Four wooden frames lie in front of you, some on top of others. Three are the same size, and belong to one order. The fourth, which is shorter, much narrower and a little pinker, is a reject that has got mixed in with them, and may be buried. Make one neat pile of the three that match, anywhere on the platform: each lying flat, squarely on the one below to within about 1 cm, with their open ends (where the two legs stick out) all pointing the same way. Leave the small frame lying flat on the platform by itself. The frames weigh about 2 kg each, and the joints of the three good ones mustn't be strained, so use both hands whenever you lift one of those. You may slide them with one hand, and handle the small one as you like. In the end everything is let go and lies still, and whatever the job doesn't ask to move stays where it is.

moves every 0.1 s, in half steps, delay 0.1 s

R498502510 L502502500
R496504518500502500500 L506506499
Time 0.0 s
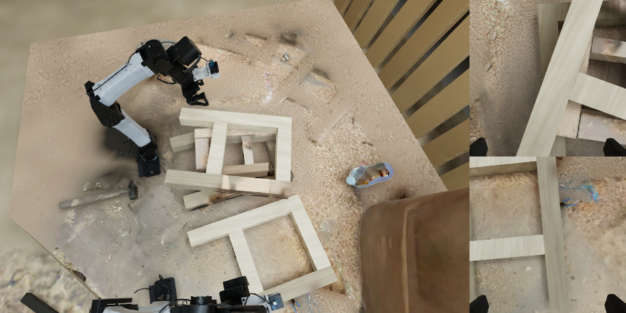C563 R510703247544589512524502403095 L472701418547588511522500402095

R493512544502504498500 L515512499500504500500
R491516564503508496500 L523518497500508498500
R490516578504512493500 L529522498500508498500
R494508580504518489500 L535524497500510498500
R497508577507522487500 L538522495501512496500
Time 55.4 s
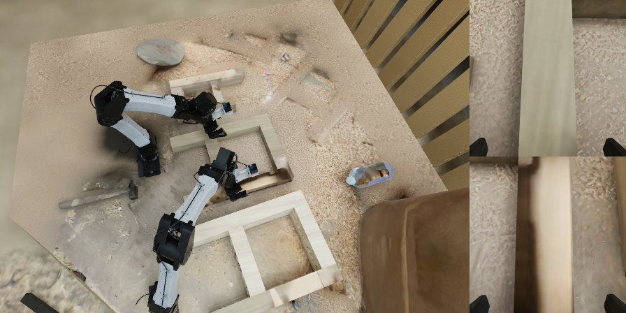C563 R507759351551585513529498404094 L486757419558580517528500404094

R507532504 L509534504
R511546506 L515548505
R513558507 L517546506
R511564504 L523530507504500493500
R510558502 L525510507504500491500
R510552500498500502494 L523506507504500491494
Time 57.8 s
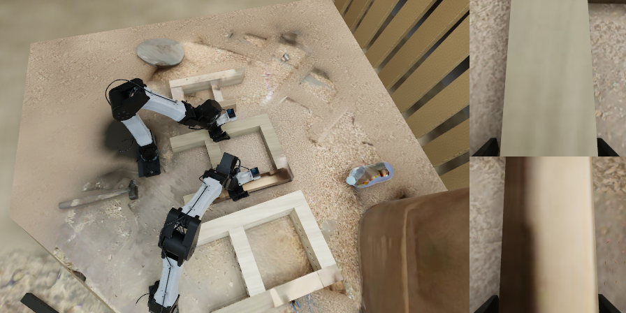C563 R510771353551585515529499404076 L490769420558579517528500404077

R496506499498500500460 L496502499500500502460
R495504497498500502460 L496502499500500502460
R494504499500500502460 L496502501502500502460
R496504499500500502460 L496502501502500502460
R496504497498500502460 L496502501502500502460
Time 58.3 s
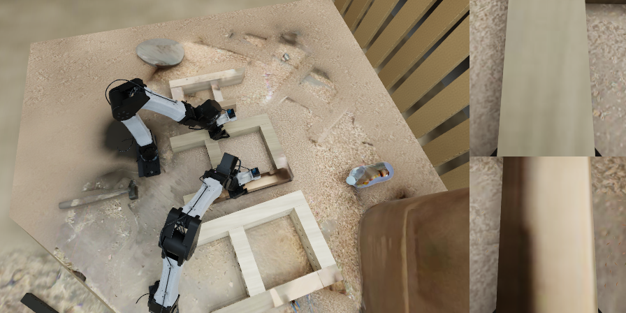C563 R511771353552584515529499404053 L490769419559579516528499404055

R496504497 L496502501
R494504499 L496502501
R496504499 L496502501
R496504497 L496502501
R496504497
R496504497 L496502501
R496504497 L496502501
R496504497 L496502501
R496504497 L496502501
R498488500 L498486498
R499472504500500500490 L501470496500500500490
R499436504 L503434496
R502400502 L507398497
R507366504 L519364498500504492490
R520336500502504488490 L539332500502508482490
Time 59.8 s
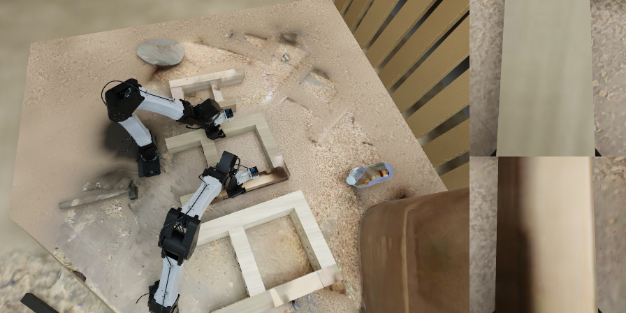C563 R506769353543589514532499405053 L483767419547586517532501405055

R531352500504506480490 L555348501504510472490
R540374502508508473490 L567368503507510465490
R544360503510508469490 L573356505510510459490
R546370503510508469490 L575364505510512459490
R550372506511508466490 L578364506511512455490
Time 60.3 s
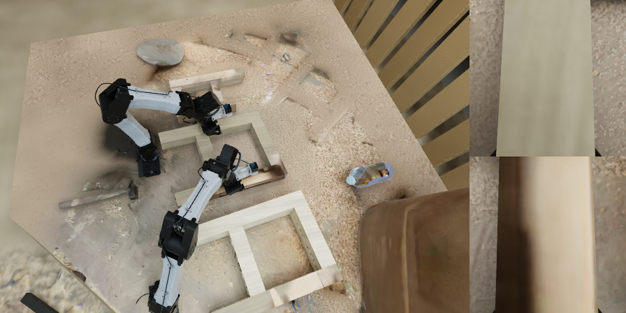C563 R503761352537592511533498406053 L480760418540590515533500406055

R553384509514510462490 L584374509514512454490
R553358509513510464490 L584348509514512454490
R553358509513510464490 L584348509514512454490
R553364509514510462490 L586354509514512452490
R552384506516510460490 L582372507514512450490
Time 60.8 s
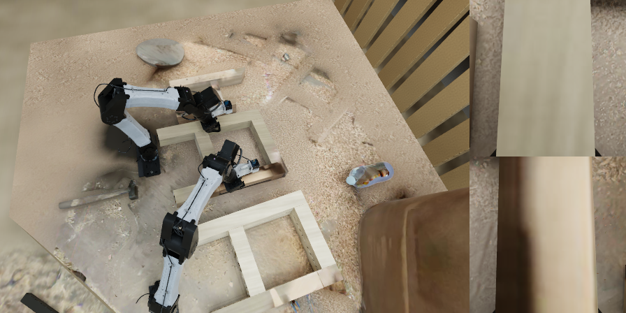C563 R504754352536593510533498406053 L480754418539591514534500406055

R548384506513510464490 L576372505514512454490
R548386504513510464490 L576374505514512454490
R548386506513510464490 L576374505514512454490
R549392508516510462490 L578378508514512452490
R549380508516510462490 L580366508514512452490
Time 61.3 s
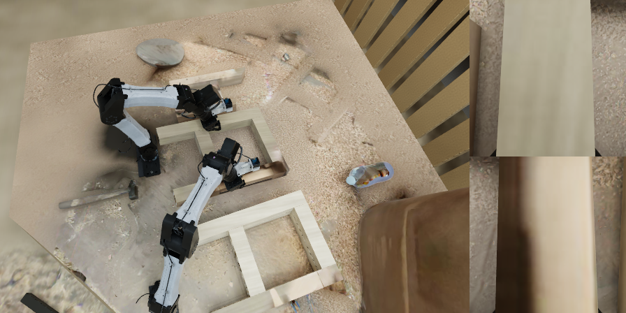C563 R504752352536593510533497406053 L480751418539591513534499406055

R549382508516510462490 L580366508516512452490
R549384508516510462490 L580368508516512452490
R549392508516510462490 L578376508516512452490
R550396506516510462490 L578382508514512452490
R550398506516510462490 L578382508516512452490
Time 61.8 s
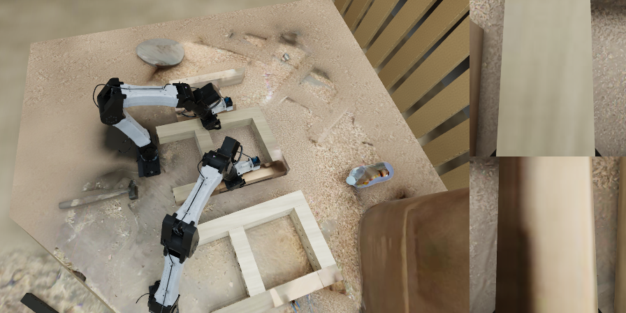C563 R504750352536593510533497406053 L481750418539591513534499406055

R549398508516510462490 L578382508516512452490
R550402506516510462490 L578386508516512452490
R548406504515510464490 L576392507514512454490
R546410503513510466490 L575396505513512456490
R546410503513510464490 L574398507513512456490
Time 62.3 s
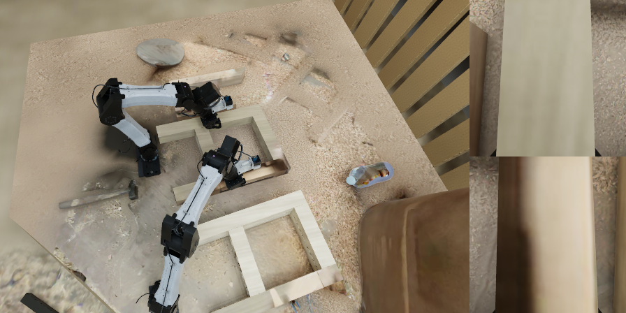C563 R505748353537592511533498406053 L481748419541590514534500406055

R544414503513510466490 L572402507513512456490
R541422500512510470490 L569410504512512460490
R539426498510510469490 L567416501510512461490
R539426498510510469490 L567416501510512461490
R539426498510510469490 L567416501510512461490
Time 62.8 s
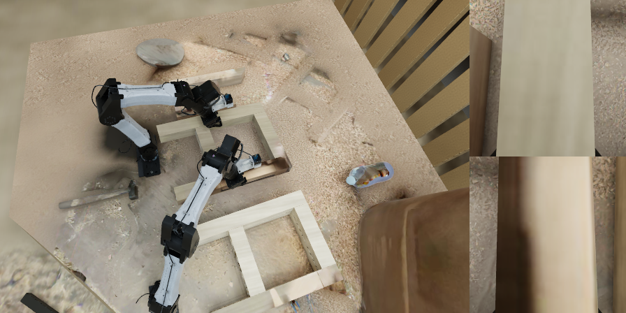C563 R506746353539591512533498406053 L482745419543589516534501406055

R537428497510510471490 L563420501510512461490
R536434495508510473490 L560426498510512463490
R534438495507510475490 L558432497507510465490
R532440494507510475490 L558434497507510467490
R532442494507510475490 L558436497506510469490
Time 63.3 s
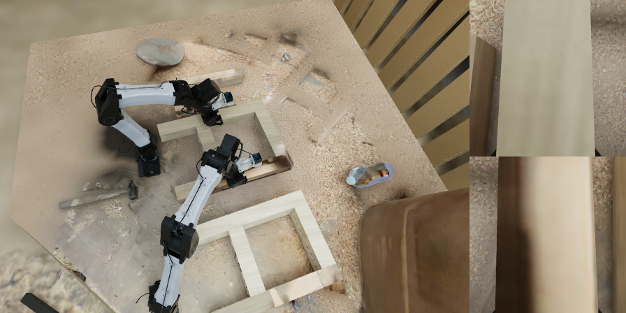C563 R507745354541590513533499406053 L483743420545588517533501406055

R532442494507510475490 L558436497506510469490
R532442492507510475490 L557436499506510469490
R533442490507510475490 L555438501506510469490
R533444488507510475490 L555438503506510469490
R533444488507510475490 L555438503506510469490
R533444488507510475490 L555438503506510469490
R531442490507508475490 L555438503506510469490
R531444490507508475490 L555438503506510469490
R530446492505506476490 L553442503504510468490
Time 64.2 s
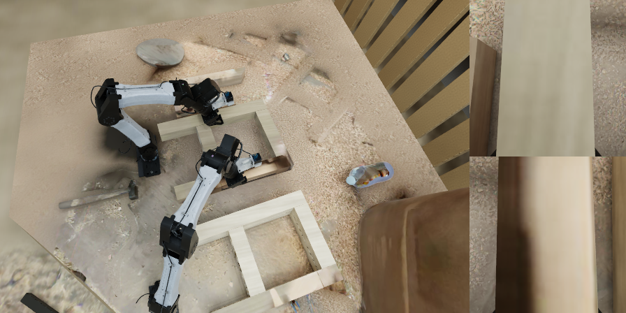C563 R507744354542590514532500405053 L484742420547587517532502405055

R526456491502504480490 L545454501503508474490
R520472492500502488490 L533470501500506480490
R513486495 L522486500498504487490
R505496495 L513494498497502493490
R503502496 L508498500
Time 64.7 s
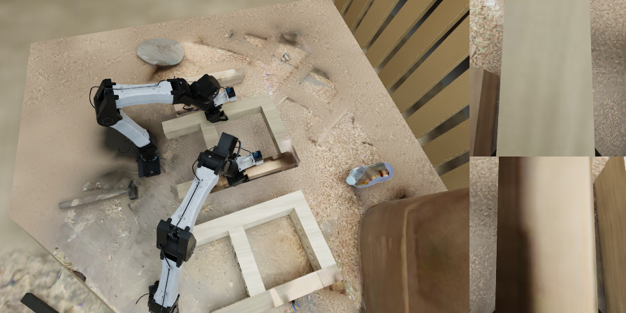C563 R510738354552584515529499404053 L489735420556581518529501404055

R503502496 L506500499
R501502496 L506498499
R502502490500500502490 L508500491498502498490
R503504486502502500490 L509500484502502502490
R509506465 L513502466
R515506448 L517502448
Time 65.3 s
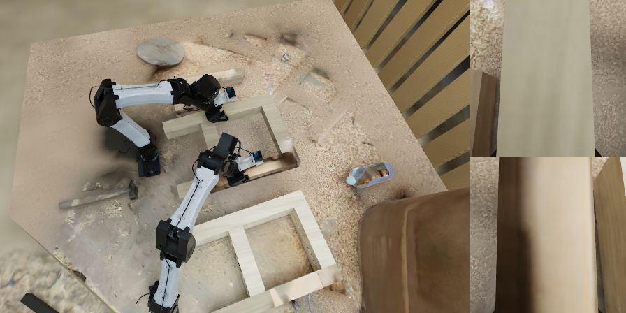C563 R510737352552584515528499404053 L490735419557580517528501404055

R522506431 L520500431
R527506426 L522500423
R526510444 L516502440504494503490
R527514446504494503490 L516506442503492505490
R530520445504494503490 L514510442505492507490
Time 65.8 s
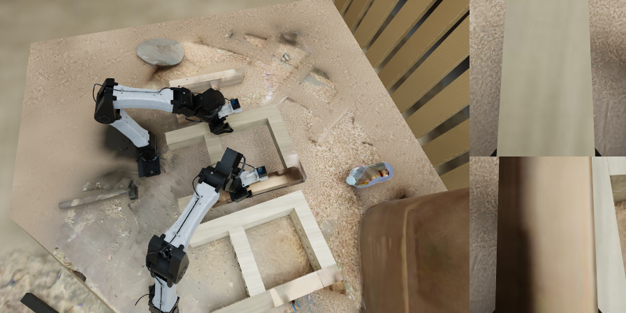C563 R514735337553584512526498403053 L495734404559579515526499403055

R528524442505494505490 L515510438507492507490
R528520434505494505490 L514510429507492507490
R528520432505494503490 L512508429507492507490
R527520440507492504490 L509506436509490508490
R528522440507492504490 L507508436509490508490
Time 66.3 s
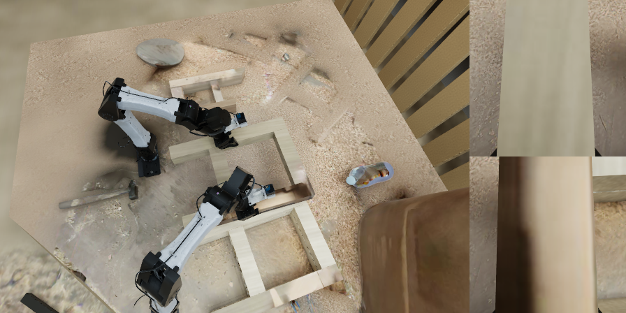C563 R519734320553584511525497403053 L500734388560579514525498403055

R530522443507490504490 L507508438509488508490
R529524447507490504490 L506508442511488508490
R529522447509490504490 L506506440511488508490
R529522447509490504490 L506504440513488507490
R530522453509490504490 L503502445513488507490
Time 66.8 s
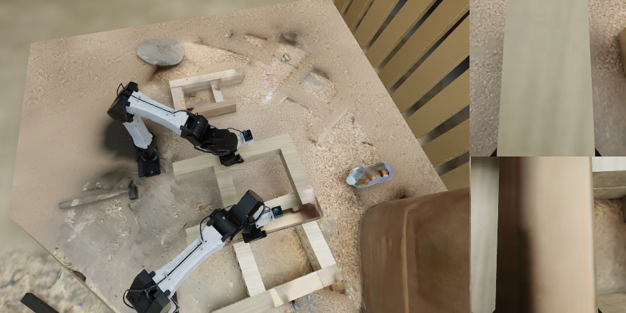C563 R524734301552585510525496403053 L506735368559580512525497403055

R532522451512488502490 L503502445513486505490
R532522453512488502490 L503500445515486505490
R533522458514488501490 L502500451516486503490
R535520456514488501490 L504498450516486503490
R537520459515488499490 L504496452518486502490
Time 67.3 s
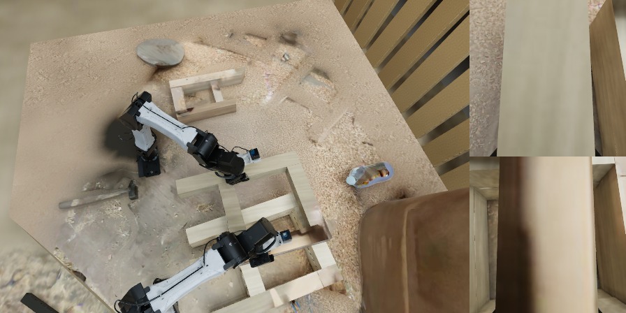C563 R528734283551586508525495403053 L510736350557581511525495403055

R538520465516486499490 L505494456518484500490
R540518463517486497490 L505494456518484500490
R542516464517486497490 L505492456521484498490
R543516470519484496490 L504488460521484498490
R545514468520484494490 L504488458521482496490
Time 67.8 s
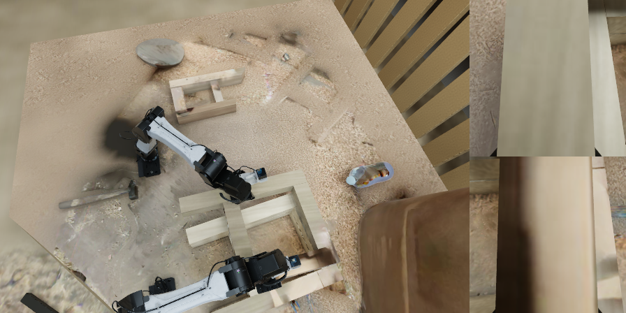C563 R532735267549587507524494403053 L515737335556583509524495403055

R544514472520484494490 L501486464521482496490
R543512488522484494490 L499486475522482494490
R541512498522482492490 L497486487522482494490
R541512510522482492490 L494484499522480494490
R543510519522482492490 L494482507524480495490
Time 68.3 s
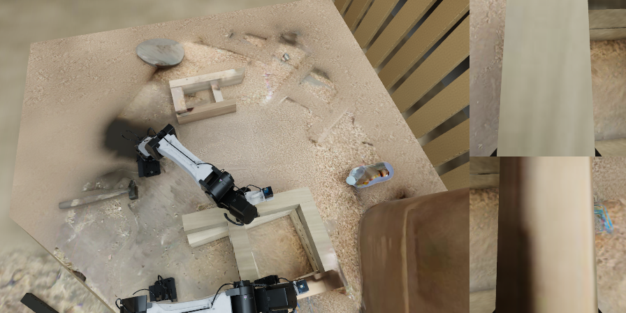C563 R535735251548587506523494403053 L518737319554584508523495403055

R543520531522482492490 L492492519524480493490
R542526543522482492490 L490500531522480490490
R541532549522482492490 L488506538522478490490
R541538551522484492490 L492510539524480491490
R541540551524484493490 L492512539524480491490
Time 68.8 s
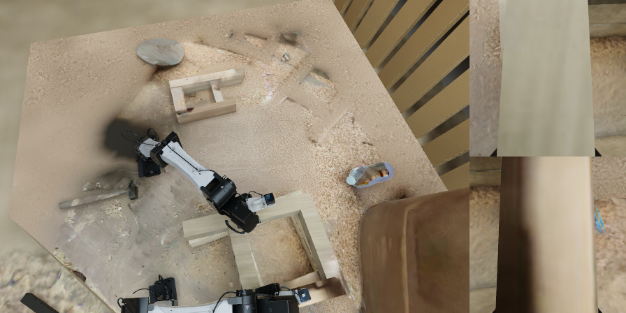C563 R535736247548587507524494403053 L518738315553584508523494403055

R541542549522484492490 L494514538524480491490
R541542547522484492490 L495516536525480489490
R541538547522486492490 L497512534523482488490
R541534547522486492490 L497508536523482488490
R539528549522486492490 L496502538523482488490
